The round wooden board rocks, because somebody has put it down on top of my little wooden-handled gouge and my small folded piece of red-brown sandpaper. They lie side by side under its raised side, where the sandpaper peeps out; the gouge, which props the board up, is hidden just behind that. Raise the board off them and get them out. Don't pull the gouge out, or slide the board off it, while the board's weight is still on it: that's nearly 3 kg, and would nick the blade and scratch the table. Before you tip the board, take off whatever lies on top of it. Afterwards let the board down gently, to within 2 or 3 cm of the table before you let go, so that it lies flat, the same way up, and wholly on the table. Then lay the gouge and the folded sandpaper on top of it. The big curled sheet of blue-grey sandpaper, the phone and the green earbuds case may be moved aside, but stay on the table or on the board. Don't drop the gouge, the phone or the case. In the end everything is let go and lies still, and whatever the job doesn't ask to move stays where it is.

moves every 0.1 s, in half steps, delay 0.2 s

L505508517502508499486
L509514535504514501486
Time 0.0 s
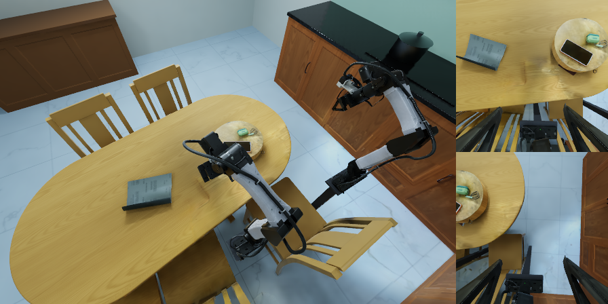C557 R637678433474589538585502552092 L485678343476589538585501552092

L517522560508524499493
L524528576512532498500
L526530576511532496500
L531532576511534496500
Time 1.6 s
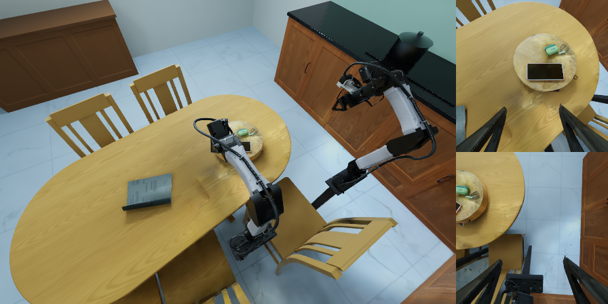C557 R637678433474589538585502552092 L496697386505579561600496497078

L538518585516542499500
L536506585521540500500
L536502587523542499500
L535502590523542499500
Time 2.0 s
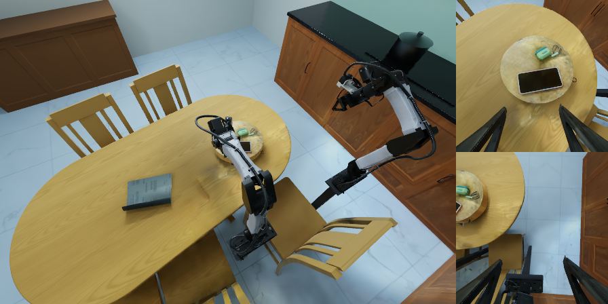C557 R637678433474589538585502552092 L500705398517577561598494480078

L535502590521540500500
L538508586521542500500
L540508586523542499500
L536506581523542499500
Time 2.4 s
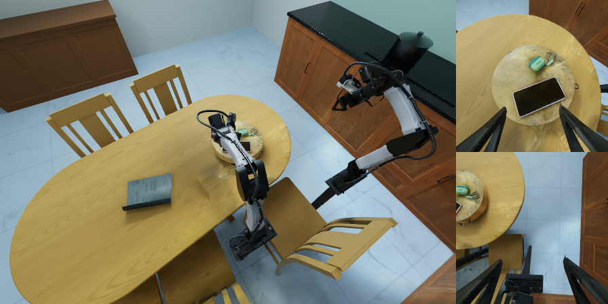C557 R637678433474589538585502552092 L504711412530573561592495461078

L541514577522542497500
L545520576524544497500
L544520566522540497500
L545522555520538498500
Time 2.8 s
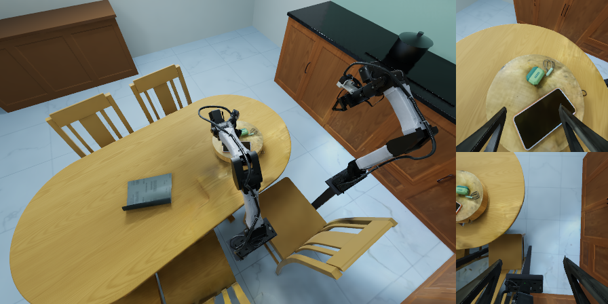C557 R637678433474589538585502552092 L507716422540569560585497447078

L541516548520536498500
L538512540520532498500
L536510533518528496500
L532506528516524497500
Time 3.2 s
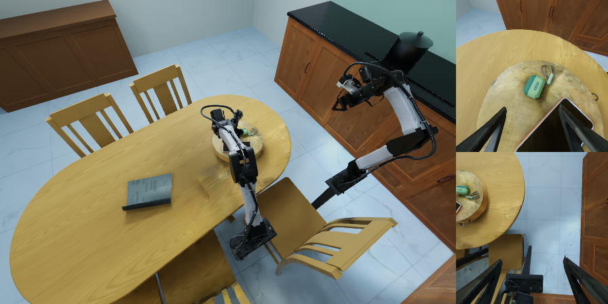C557 R637678433474589538585502552092 L512722430550566557575500434078

L527502527514522498500
L526500521511518496500
L523500520511518496500
L524502517511516496500
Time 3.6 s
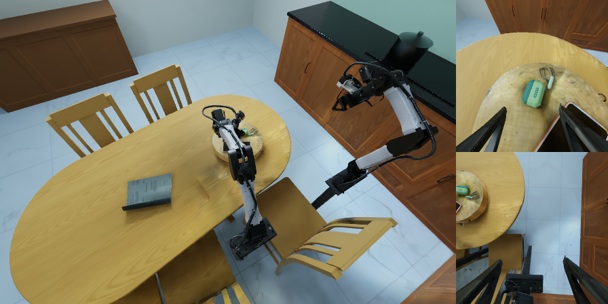C557 R637678433474589538585502552092 L515726433555564554569503428078

L524502517511516496500
L524502515510514497500
L519496515510512497500
L516492512509510495500
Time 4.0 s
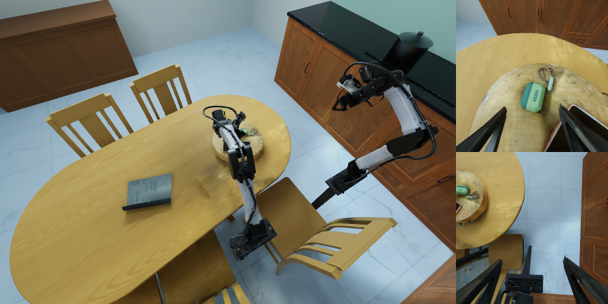C557 R637678433474589538585502552092 L516728434557563553565504425078

L514490510509508495500
L514490510507508496500
L512490511507506496500
L512490511507506496500
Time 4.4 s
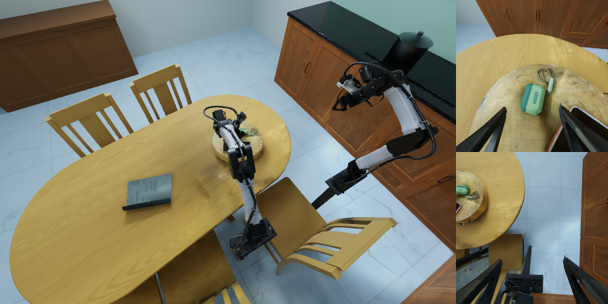C557 R637678433474589538585502552092 L517729435558562552564505423078

L511492507505506496500
L508494506503504497500
L505496503
hold
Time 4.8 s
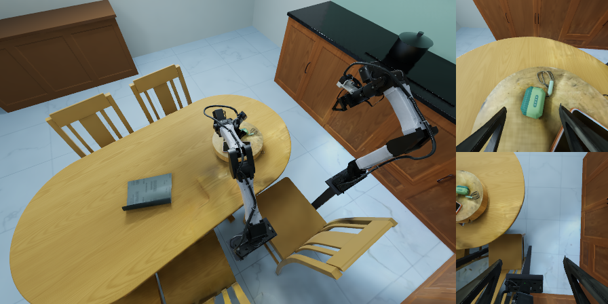C557 R637678433474589538585502552092 L518728436560560553563505422078

hold
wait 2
L504512505500502500500
L509524510502506499500
L512534511501508497500
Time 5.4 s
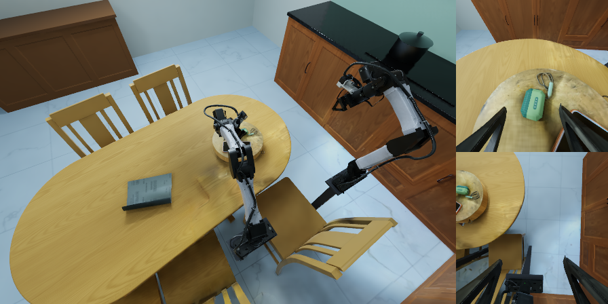C557 R637678433474589538585502552092 L518727437561559553562506422078

L511534509501508497500
L509526508
L506516506
L504510507
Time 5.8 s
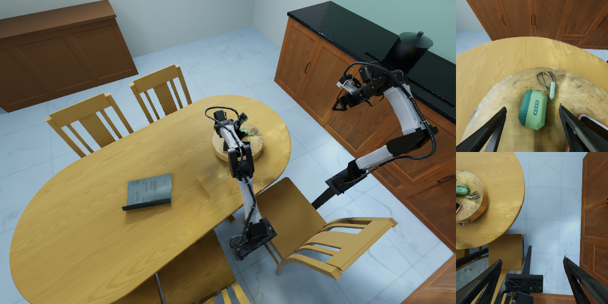C557 R637678433474589538585502552092 L520733438564559550559504420078

L503514503
L503522501
L502528499497502499500
L503528495
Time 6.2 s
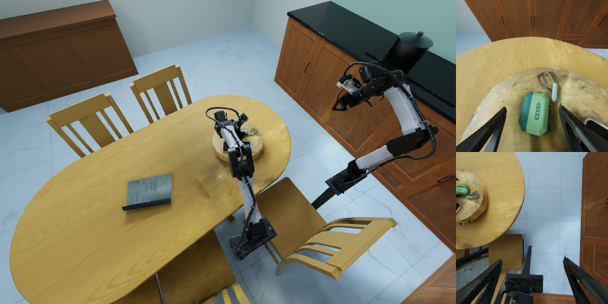C557 R637678433474589538585502552092 L521734439564558551558507419078

L503524495
L501508497
hold
hold
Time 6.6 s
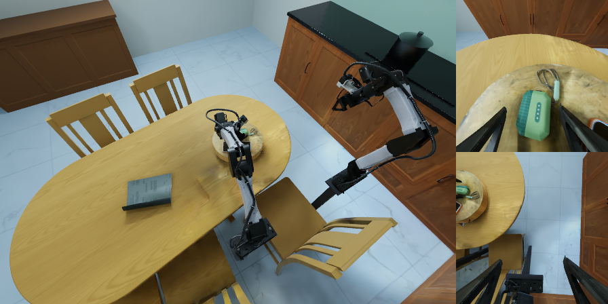C557 R637678433474589538585502552092 L521738439565558550558505419078

L501500497500500500461
L501500497500500500461
L501500497500500500482
L499500498500500500493
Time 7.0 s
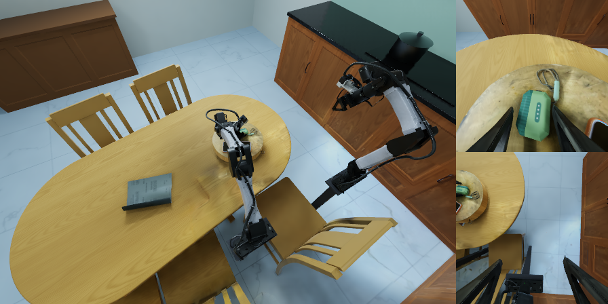C557 R637678433474589538585502552092 L521737439565558550558505419052

L499500498500500500493
L499500498500500500493
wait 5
R477506495503496501500 L490478495500498500490
R457512491503490501500 L480458492500494500490
R434518485505486503500 L469434487501490502490
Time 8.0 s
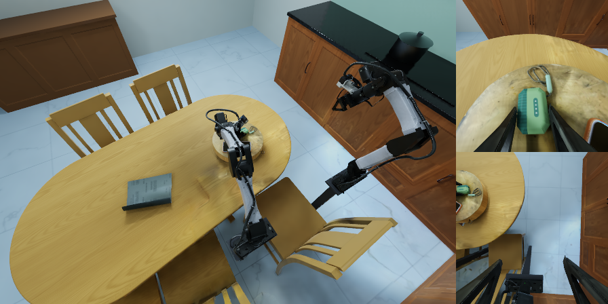C557 R637678433474589538585502553092 L521738439565558549558505418047

R425516482508486504500 L457412484503488501490
R424516478508486504500 L443394487507484502490
R452504482506492504500 L446406494509486503490
R453504484506494504500 L443412491508482504490
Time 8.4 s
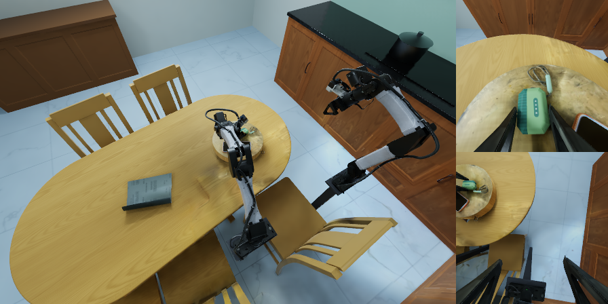C557 R623683431469588535578502563092 L519733436564559549559502420047

R441506485508490506500 L437420487506480504490
R424512480508486506500 L426420479505476503490
R449508485506492504500 L435430481505480503490
R447512485505492503500 L430444478505476503490
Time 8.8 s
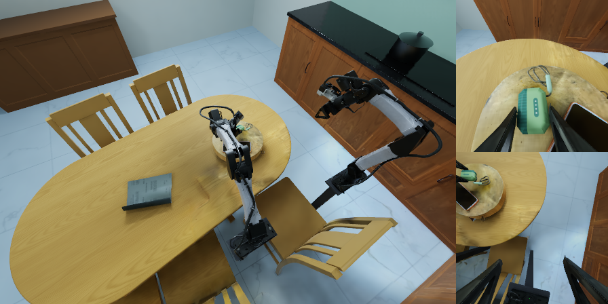C557 R615685429465587535573502568092 L513725435561558554564504423047

R438518488505490503500 L425458476503474503490
R423524483505486503500 L415462470501472502490
R446522488503492501500 L426460478503476503490
R446520488503492501500 L426462478506476504490
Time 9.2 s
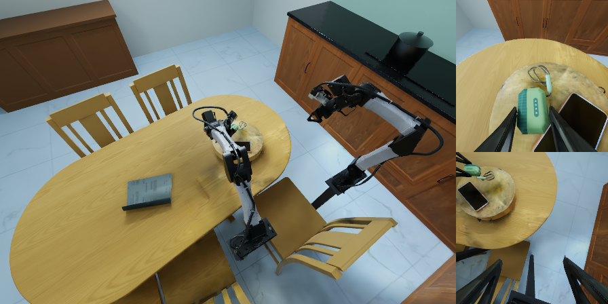C557 R604687426460585535567501574092 L504722431556557560571504430047

R436518489505490503500 L424466474504474505490
R422524485505486503500 L415470470503472503490
R444524489502490499500 L428470477503476503490
R446524488502490499500 L425470476503474503490
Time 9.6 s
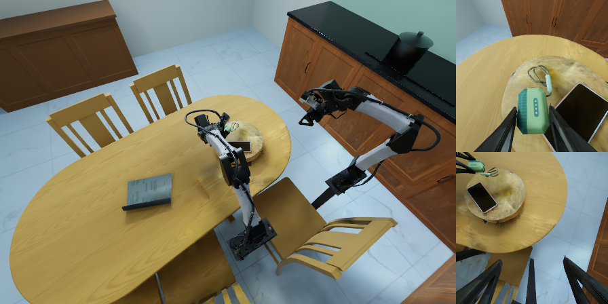C557 R591691423455583533560500580092 L492721427548557566579505439047

R436520489505488503500 L424472474503474503490
R421524483505484503500 L414470469503470503490
R443522487504488501500 L426468473503474503490
R441518487504488501500 L424470474503474503490
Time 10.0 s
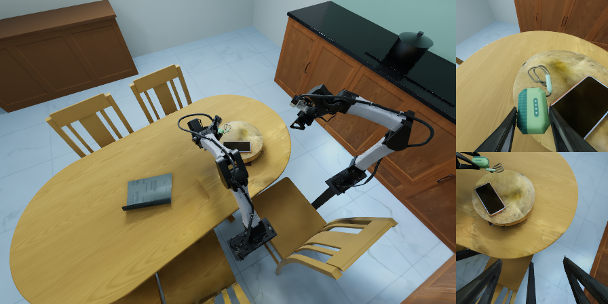C557 R582694422452582532554499584092 L483722424542557571584505446047

R433514488508486504500 L424472472503474503490
R417518484508482504500 L414474467503470503490
R438510488507486502500 L426472473504474505490
R434500490508486504500 L426478473504476505490
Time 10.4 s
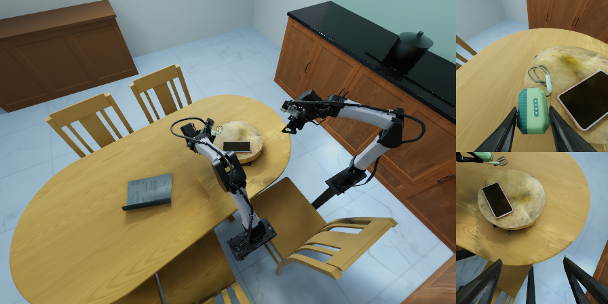C557 R572700419450582529548499588092 L473723420534557575589505456047

R422490491511484509500 L426484473504476505490
R406492488512480511500 L416492468503474503490
R432496490509484508500 L430488472501476502490
R430498491508484506500 L433500473501478502490
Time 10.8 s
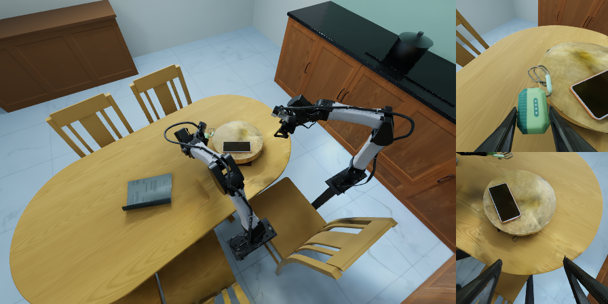C557 R562704416447581526541497591092 L464725416526556579593507465047

R421494490509482508500 L433514475501478502490
R402496483509478510500 L426528471501476502490
R427496483509482508500 L437528474498480501490
R428498485509482508500 L439544473495480497490
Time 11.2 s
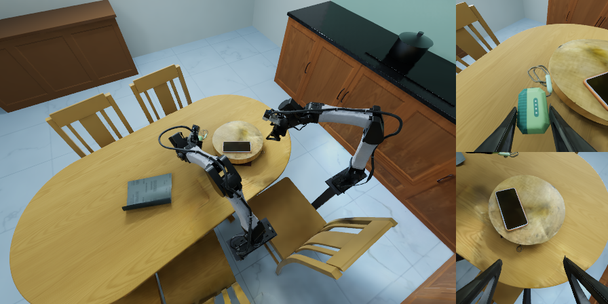C557 R551708415445580524534495594092 L455726413518555582596509473047

R420494486509480510500 L440562477495482497490
R402500483508476512500 L436580472494482496490
R427502483507480508500 L447570473494484494490
R429508483504480507500 L452566473494484496490
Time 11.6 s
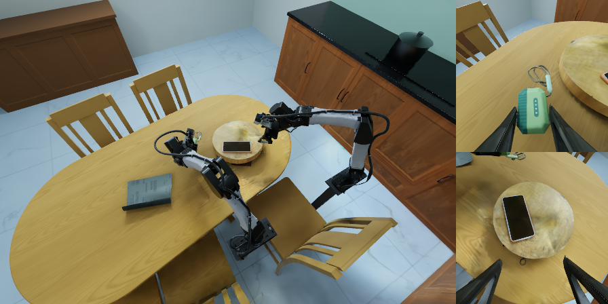C557 R538712413441578522525492596092 L446732410511554584597511480047

R421506483505478509500 L452562480497484497490
R406512482506474511500 L449570478497484497490
R429512481505478509500 L457564478494486494490
R434516483505478509500 L468558479494488494490
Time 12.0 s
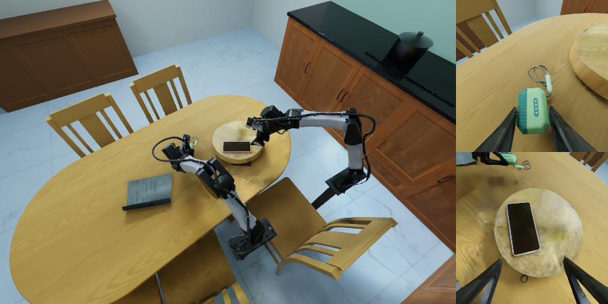C557 R530716412440577519519490598092 L441739408508553584598511484047

R435512487505480509500 L475544487495490497490
R434512490506480511500 L478538490497492499490
R443516487503480510500 L479540488495492497490
R449512485502482508500 L481540487495492497490
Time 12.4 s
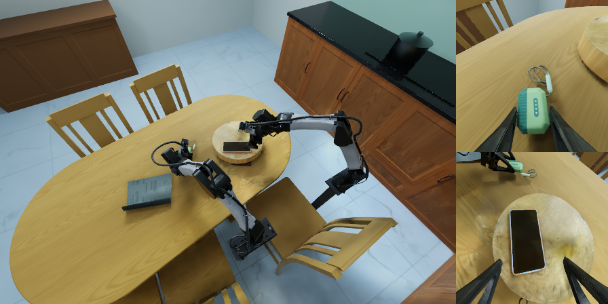C557 R521722412437576516511488599092 L439745407506554584599510486047

R462496487502486508500 L481530487495492497490
R464492486502488508500 L479524488495492497490
R467490488501488508500 L479518488497492499490
R467496488501488508500 L480518490497492499490
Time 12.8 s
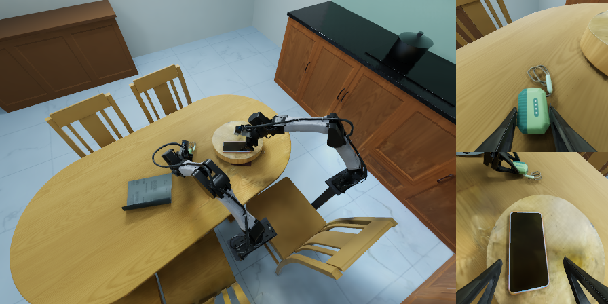C557 R517727412437576514506487599092 L439748406507554584599509486047

R469502487501488508500 L479518488495492497490
R469502489501490508500 L481518487495492497490
R469498489501490508500 L482514489497492499490
R470494491501490508500 L486506496497494499490
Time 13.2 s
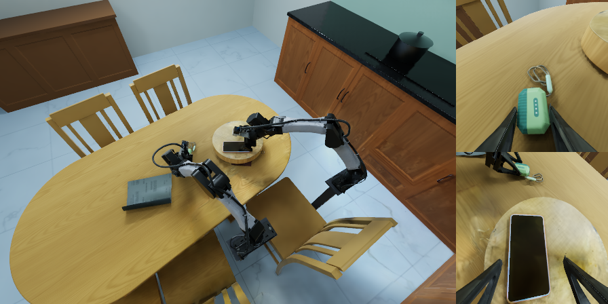C557 R514728412436575512504487599092 L438749406506555584599509487047

R472490490501490508500 L494500500
R475486489501492508500 L497498503
R478484490500492506500 L497498503
R480484490500494506500 L497498503
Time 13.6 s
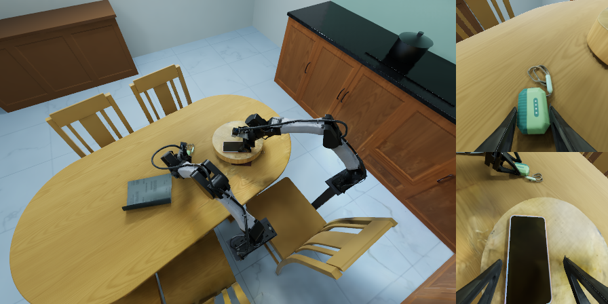C557 R513730412435575511502487599092 L437751405504556583599508489047

R482486489500494506500 L497498503
R484490488500494506500
R486490490499494504500
R489492491
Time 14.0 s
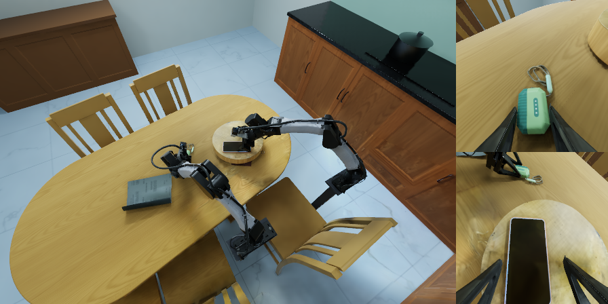C557 R512729412434574511501487599092 L436751405504556583599508490047

R494496496
hold
hold
hold
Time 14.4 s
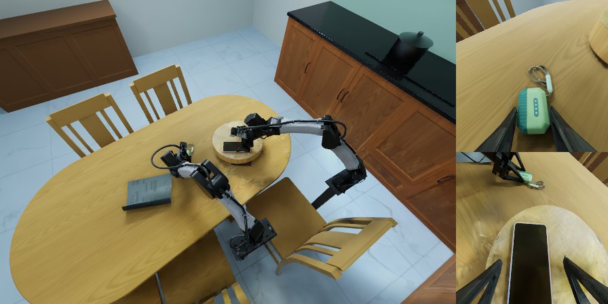C557 R510728411432573509500487599092 L436751405504556583599508490047

R499508498
R499512496
R498514494
R498518494
R499522496
R503528497
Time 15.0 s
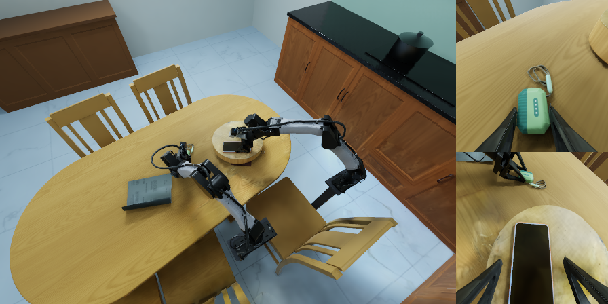C557 R509729410432573509499487599092 L436751405504556583599508490047

R506536500
R510540499
R512542498500502494500
R512542498500502494500
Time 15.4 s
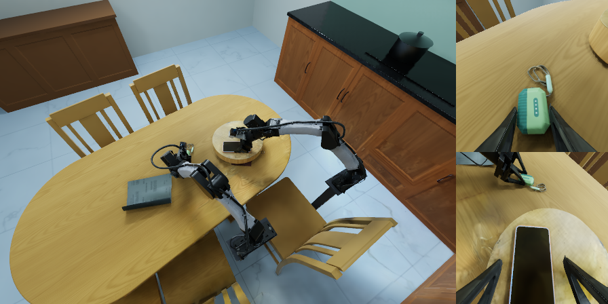C557 R508729410431571509499486599092 L436751405504556583599508490047

R510540499498502494500
R511542501498502494500
R513542500500502494500
R515544500500502494500
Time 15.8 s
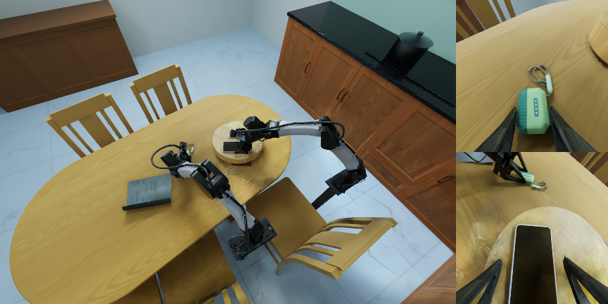C557 R508731410430571509499486599092 L436751405504556583599508490047

R513542500498502494500
R513542500498502494500
R513540500500502494500
R515542500499502492500
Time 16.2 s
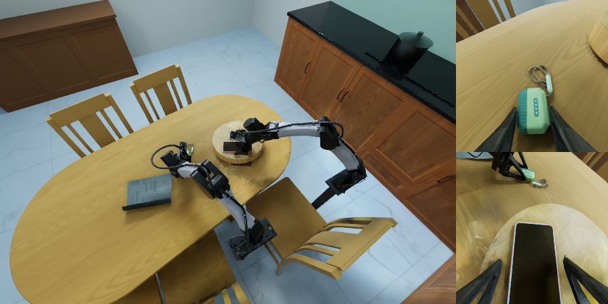C557 R508734410430571509499486599092 L436751405504556583599508490047

R515546500499502492500
R514544506499502492500
R516544512499502490500
R517542513499502490500
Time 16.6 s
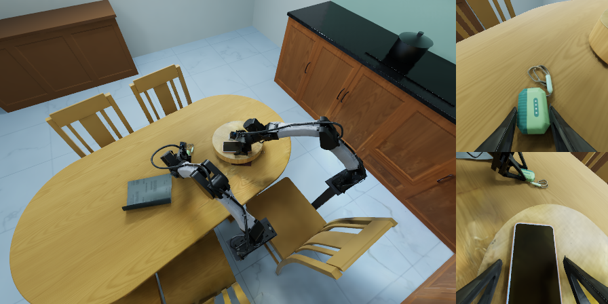C557 R508735410429570509499486599092 L436751405504556583599508490047

R500500500500500500500
R500500500
R502502506
R501502504
R507504510497502499500
R513508515495502497500
R516510516493504498500
R514510512493502498500
R514514517484504497500
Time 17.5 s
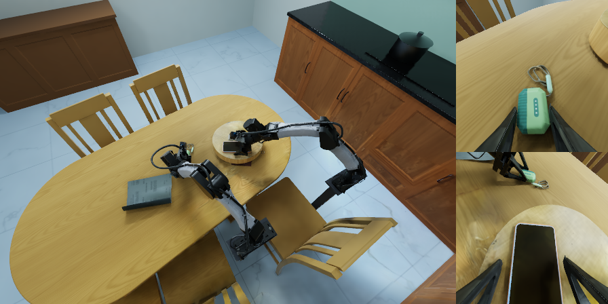C557 R507735409429570508498486599092 L436751405504556583599508490047

R515518520476504497500
R511520522468506498500
R508520518463506497500
R509516514472506498500
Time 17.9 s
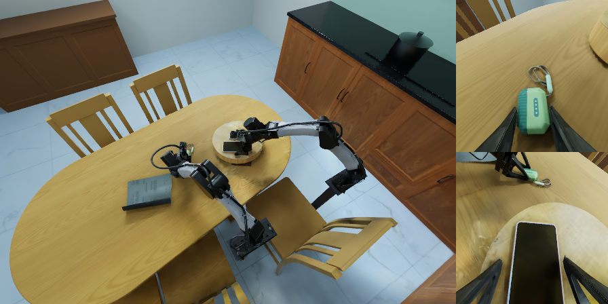C557 R508735410430571503497493600092 L436751405504556583599508490047

R507512510483504499500
R507510508491504499500
R505508509493504498500
R506508511495506497500
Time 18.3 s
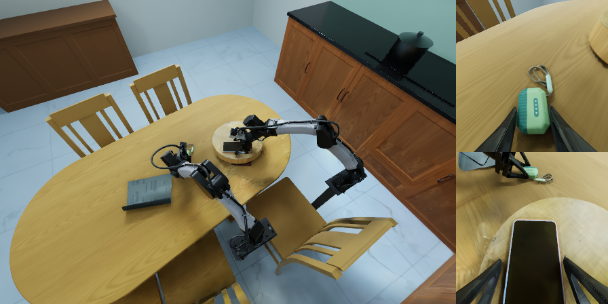C557 R508737410430571495497504600092 L436751405504556583599508490047

R506506513496506499500
R506506511496504499500
R506506511
R504506505
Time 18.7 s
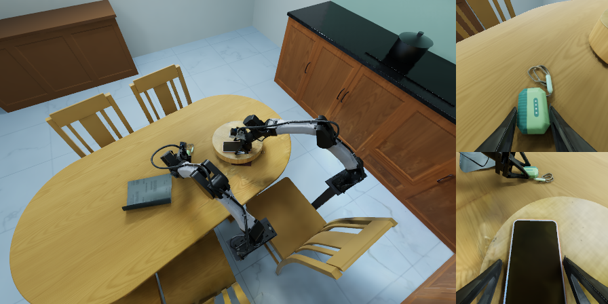C557 R509737411430571494498506600092 L436751405504556583599508490047

R502504499
R501504497
R501504497
R501504497
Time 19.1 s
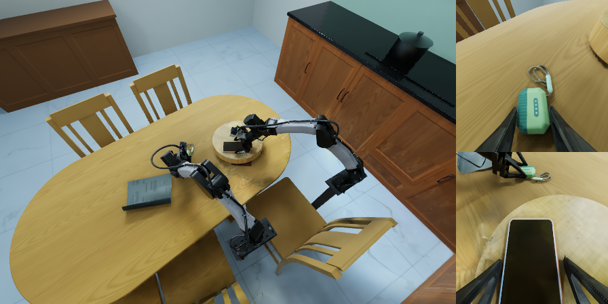C557 R509737412430571494499508600092 L436751405504556583599508490047

R501504497
R501504497
R501504497
R501504497
R501504497
R504504499
R502504499
R504504499
R504504499
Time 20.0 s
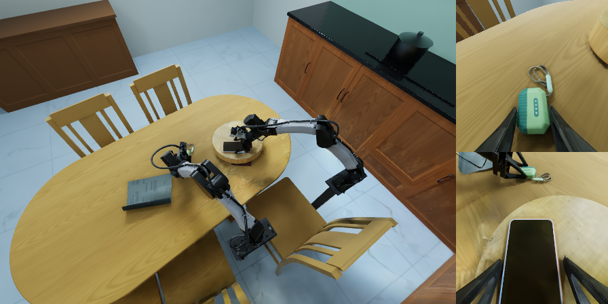C557 R509737412429571494499508600092 L436751405504556583599508490047

R504504499
R504502499
R504502499
R502502499501500497460 L500500500500500500536
R502502499501500497460 L500500500500500500536
R503502501501502497460 L500500500500500500520
R503502501501502497460
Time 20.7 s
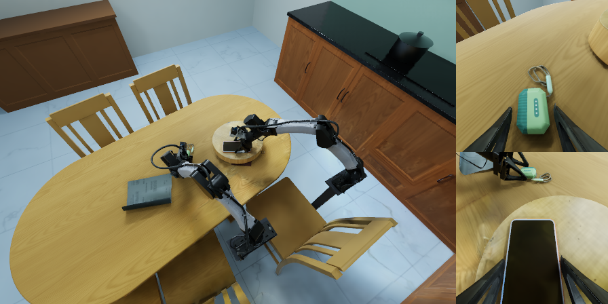C557 R509737412429570494499508600082 L436751405504556583599508490071

R503502503501502497460
hold
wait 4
R507480508502504499490 L499482490498498494511
R513460515502506499490 L498460482499496490511
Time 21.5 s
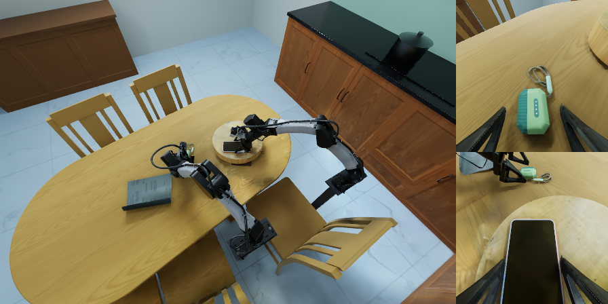C557 R509737412429570494499508600082 L436751405504556583599508490081

R534440535502518499490 L505426471500494479505
R548418558503528503490 L507386462501490470500
R558424578504538507490 L512374467505488471500
R560428590506542511490 L520382477509488474500
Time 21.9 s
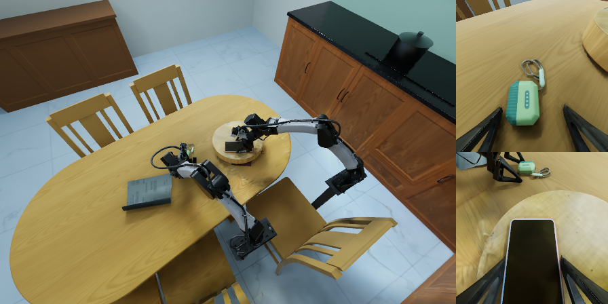C557 R513737412433574495502508600082 L440751401511561579599494491091

R548430583507540515490 L532414481507490475500
R544430578507538517490 L550448478500490468500
R544430578509540516490 L563470474496488461500
R541430577509538516490 L562476476497490463500
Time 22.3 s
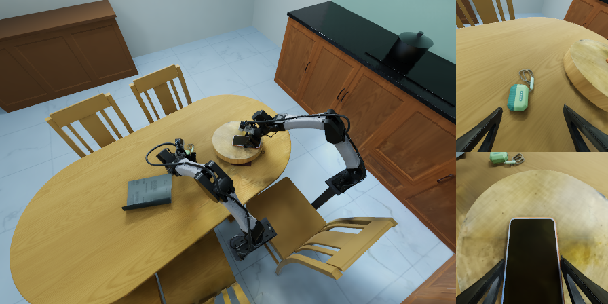C557 R525738423437577509522507597082 L444736397515557581598479497091

R545430582511540515490 L564470477497490463500
R549432587512540517490 L569466478497490463500
R545432582512538517490 L570466482497490465500
R548434585513538515490 L574468483497492463500
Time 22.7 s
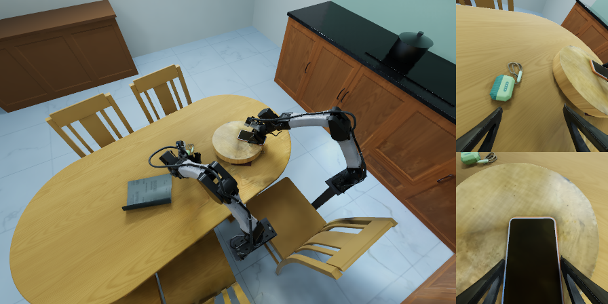C557 R533738431440578519537505593082 L451735393519557580593463503091

R548434585513540515490 L576470482496492461500
R545434582515538514490 L570472482497492463500
R548436585515538514490 L572472481497490463500
R553438588515540514490 L576472482496490461500
